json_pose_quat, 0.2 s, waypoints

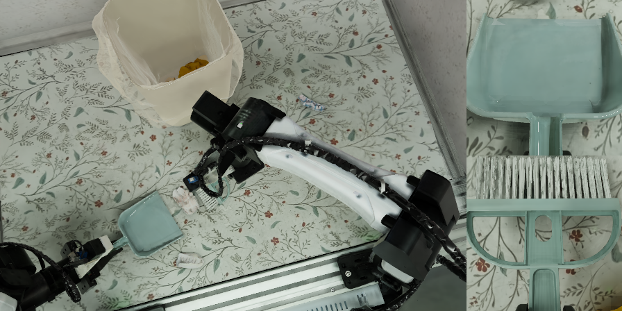R 295 -16 88, -6 17 -98, 94 34 0, 18. L 185 285 38, 25 -70 -68, -94 -34 1, 16. Camera 180 12 741, 20 -6 -98, -24 -97 1
{"right": {"position": [0.295, -0.016, 0.088], "rotation": [0.072, -0.573, -0.815, -0.053], "gripper": 0.018}, "left": {"position": [0.185, 0.285, 0.038], "rotation": [0.235, 0.752, -0.522, 0.327], "gripper": 0.016}}

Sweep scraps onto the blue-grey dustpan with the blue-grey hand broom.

{"right": {"position": [0.284, 0.017, 0.089], "rotation": [0.071, -0.573, -0.815, -0.054], "gripper": 0.000}, "left": {"position": [0.185, 0.284, 0.038], "rotation": [0.217, 0.760, -0.531, 0.305], "gripper": 0.000}}
